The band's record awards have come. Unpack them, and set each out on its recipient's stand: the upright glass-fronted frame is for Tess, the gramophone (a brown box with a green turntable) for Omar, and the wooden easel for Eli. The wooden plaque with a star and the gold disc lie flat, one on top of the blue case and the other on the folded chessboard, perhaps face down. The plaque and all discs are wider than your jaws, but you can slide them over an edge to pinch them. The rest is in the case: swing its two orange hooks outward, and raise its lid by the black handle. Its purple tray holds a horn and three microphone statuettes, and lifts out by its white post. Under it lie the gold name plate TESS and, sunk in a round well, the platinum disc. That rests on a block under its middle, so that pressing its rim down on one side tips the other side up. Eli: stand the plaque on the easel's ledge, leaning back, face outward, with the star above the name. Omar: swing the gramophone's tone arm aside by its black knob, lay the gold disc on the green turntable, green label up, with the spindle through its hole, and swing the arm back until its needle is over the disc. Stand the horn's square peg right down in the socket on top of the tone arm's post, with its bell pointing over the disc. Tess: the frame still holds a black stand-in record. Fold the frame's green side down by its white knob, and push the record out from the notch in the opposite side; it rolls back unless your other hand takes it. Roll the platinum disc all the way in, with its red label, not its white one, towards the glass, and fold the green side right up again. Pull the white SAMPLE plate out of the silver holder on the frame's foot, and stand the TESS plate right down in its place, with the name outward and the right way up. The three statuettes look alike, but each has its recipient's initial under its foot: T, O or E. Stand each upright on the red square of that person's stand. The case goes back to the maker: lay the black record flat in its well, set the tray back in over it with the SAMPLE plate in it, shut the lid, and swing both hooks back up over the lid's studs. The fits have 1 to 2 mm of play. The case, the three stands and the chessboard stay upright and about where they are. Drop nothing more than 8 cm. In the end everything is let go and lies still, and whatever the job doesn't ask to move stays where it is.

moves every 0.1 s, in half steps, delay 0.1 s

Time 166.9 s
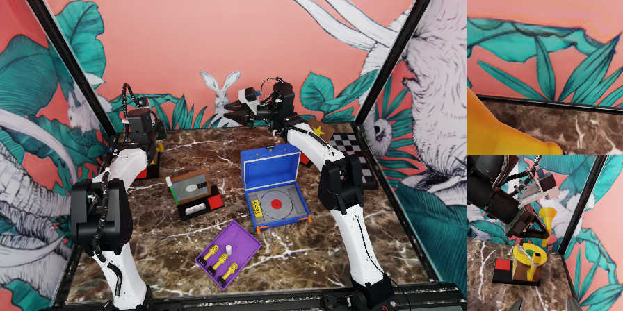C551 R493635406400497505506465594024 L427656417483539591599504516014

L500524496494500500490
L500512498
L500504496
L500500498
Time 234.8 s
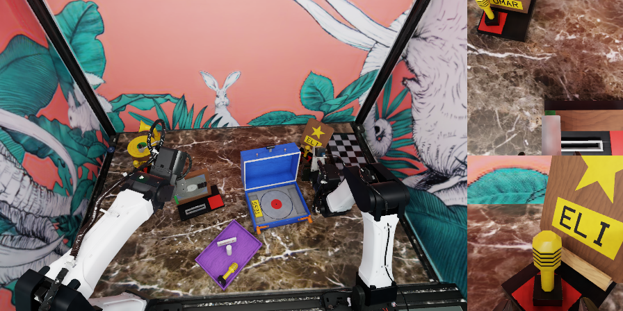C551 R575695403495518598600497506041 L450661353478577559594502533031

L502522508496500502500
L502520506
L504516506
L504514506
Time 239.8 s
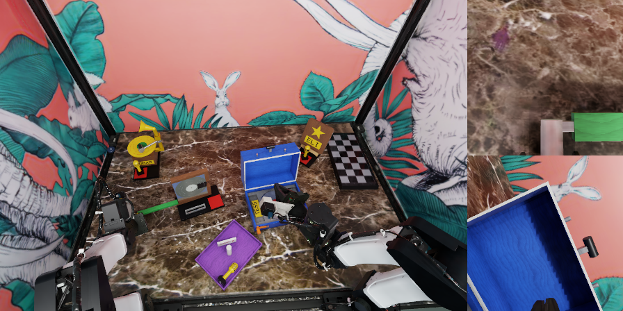C551 R533667356453506588531408523000 L414701339478579557595503532030

R444484501521494481500 L515452483498504498500
R442482505523494481500 L514462493500506498500
R426488509523492479500 L522458505502522498500
R421494510523492479500 L529444521506538496500
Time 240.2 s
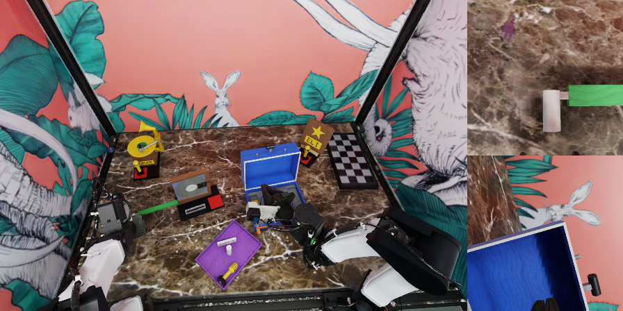C551 R523668356447505585519403517000 L415695335479580556595504531030

R423498519523492481500 L535440532508550496500
R423504525523492481500 L539444534506556496500
R447498518517496487500 L535462524504546496500
R451504524514496491500 L537468522504546496500
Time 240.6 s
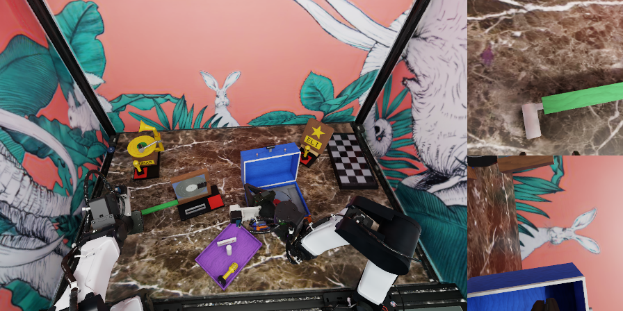C551 R510671359443505582507401510000 L418688339491579561599503512030

R448508534514496493500 L537468524506550496500
R440522549512496493500 L539462530508556498500
R440532553510498490500 L540458534510560498500
R442534551508496490500 L543462532508560498500
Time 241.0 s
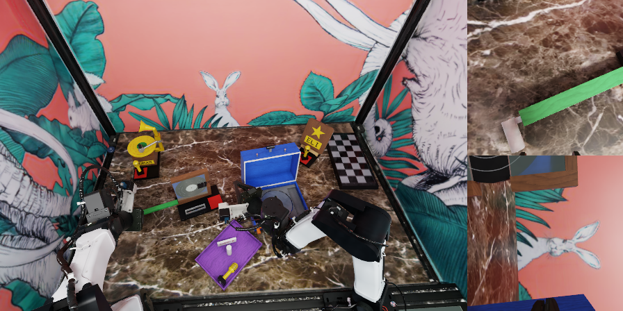C551 R501675364442504581501400506000 L421686341505579561599502490030

R444536549506496490500 L541466528508558496500
R460528536504496492500 L533472520506544496500
R462532540502498490500 L535474520506544496500
R456536544502498490500 L537474524506548496500
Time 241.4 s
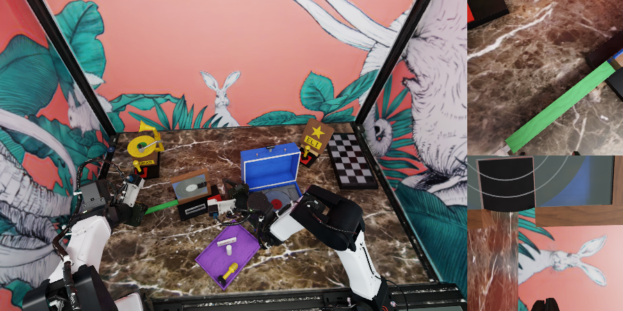C551 R492680371441503580498400503000 L425683345519578559594503466030

R464532538502498492500 L531474521506538494500
R471548517497498488500 L537476520508542494500
R474560499493498484500 L543476516506550494500
R478534495496498492500 L549476518506558492500
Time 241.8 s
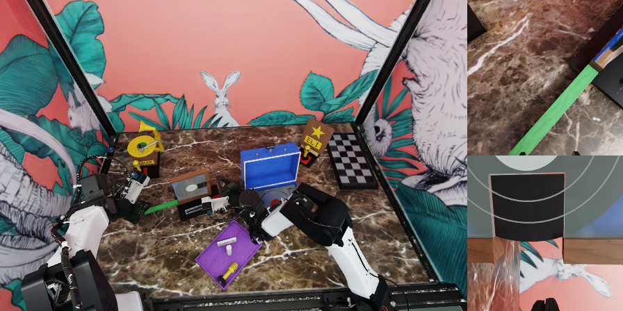C551 R487684375440504580495400502000 L427683348529578555586503450030

R488506495500500498500 L553474518504562492500
R494492494 L559476513504564490500
R498490498 L562474511504566490500
R500490500 L557476513504566490500
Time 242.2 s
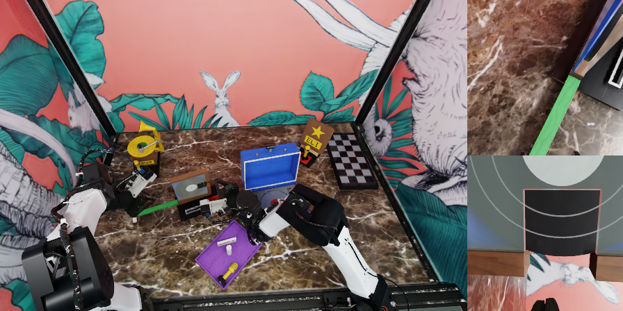C551 R485687375439507579493400503000 L431681353543578546570504429030

R500490500 L555474515504566490500
R500490500 L551476514504558490500
R500490500 L545478512502550490500
R500490500 L542478506502540490500
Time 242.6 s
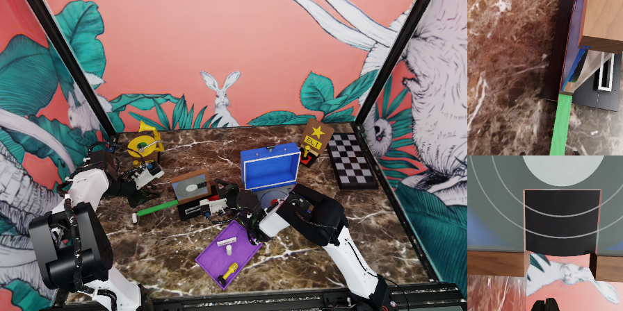C551 R485687375439507579493400503000 L435680358554577534546506412030

R500490500 L534480500500528490500
R500490500 L532488491499518488500
R500492500 L531494485497510488500
R500492500 L531500487495506488500
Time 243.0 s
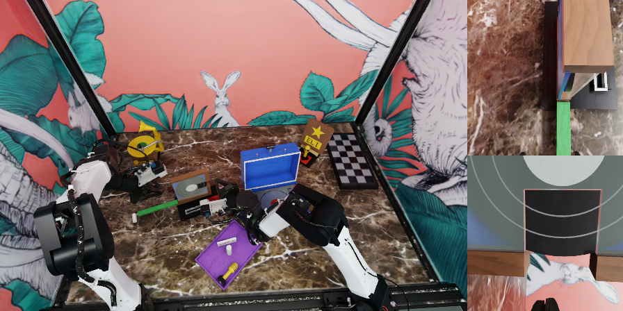C551 R485687375440507579493400503000 L437680359557577528535508407030

R500492500 L531504487493504488500
R500492500 L529506487493504488500
R500492500 L527504489495502488500
R500492500 L524500491495502488500
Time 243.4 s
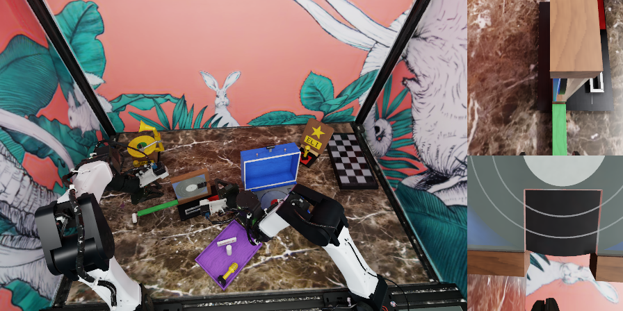C551 R485687375440507580493400503000 L438680359558577527533507406030

R500492500 L522498491495502488500
R500492500 L522494493497502488500
R500494500 L522494493497502488500
L520496493496502490500
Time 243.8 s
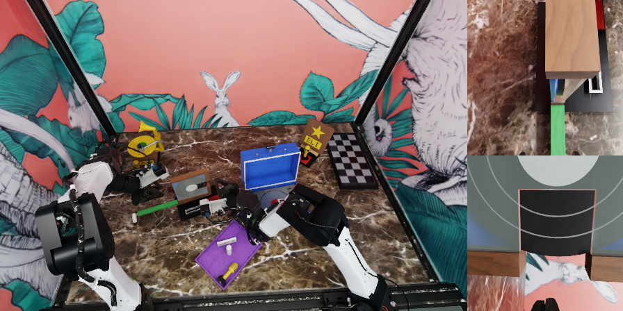C551 R485686375440506580493400503000 L438681359559577526533507406030

L516498493494502492500
L508500492494500494500
L504502494
hold
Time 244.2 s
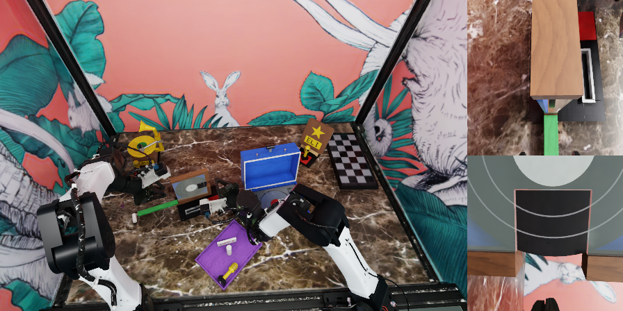C551 R485686375440506580493400502000 L441681358562575525532504405030

hold
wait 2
R478502493 L506498506
R461502486498500500500 L514496511502496502500
R460502488 L514496511
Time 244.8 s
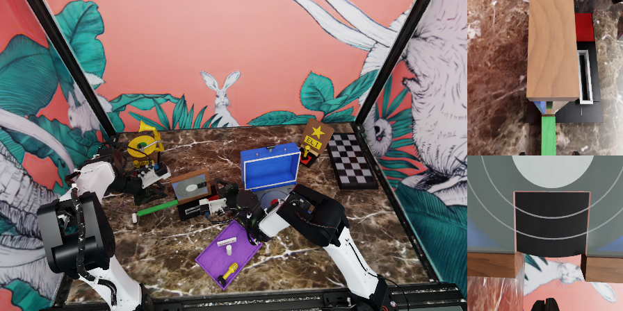C551 R484685374440505580494400502000 L441681358562574524533503406030

R466510492 L515496513
R480526499494502496500 L515494515506498504500
R480530501494504494500 L513496513506500504500
R474530499494504496500 L510498510506500504500
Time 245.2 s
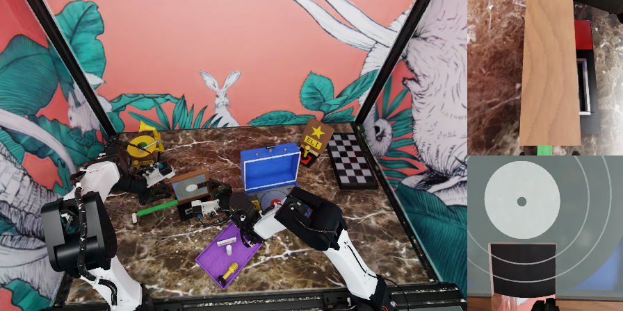C551 R479682372439503579495400501000 L445681358563574523533501406030

R474528497494502496500 L504498510506500504500
R472528495 L498498510506500504500
R474526497 L498496510506500504500
R474526497 L496496508506500504500
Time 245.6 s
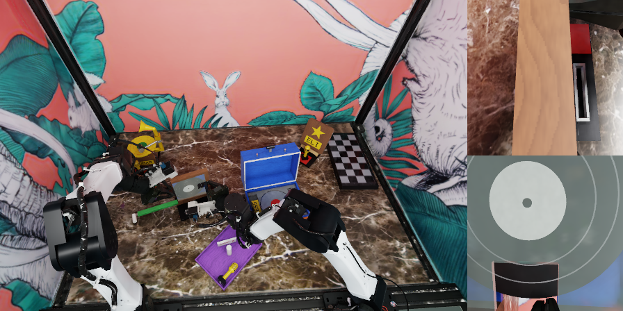C551 R476682371440505580494400501000 L446682358563574522533501405030

R472526495 L496496508506500504500
R478524497 L496496508506500504500
R480524499 L498496508506500504500
R482524499498498500500 L498496506
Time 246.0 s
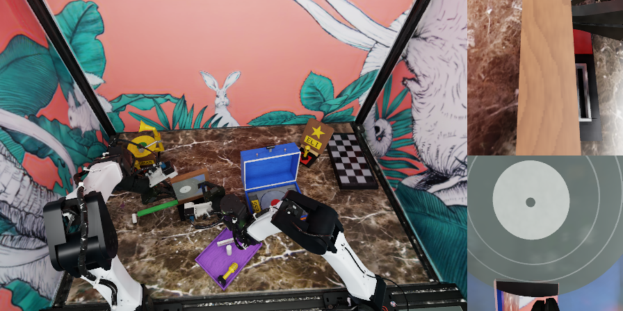C551 R474682370440505580494400502000 L446682359563574523533502406030

R484524501 L498496504
R486524501 L496496502
R488524501 L496496500
R490524504 L496496500
